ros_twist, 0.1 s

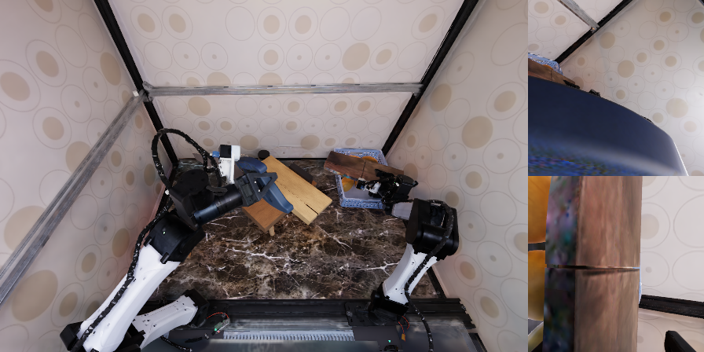R 519 -435 113, 94 3 -34, 34 -13 93, 69. L 217 61 483, 52 -86 -1, -52 -33 79, 28. Camera -121 74 891, 65 0 -76, -1 -100 -1

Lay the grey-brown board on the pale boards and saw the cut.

right_twist: {linear: {x: 0.002, y: 0.001, z: -0.003}, angular: {x: 0.01, y: 0.04, z: 0.01}}
right_gripper: {position: 0.066}
left_twist: {linear: {x: 0.000, y: 0.000, z: 0.000}, angular: {x: 0.00, y: 0.00, z: 0.00}}
left_gripper: {position: 0.000}
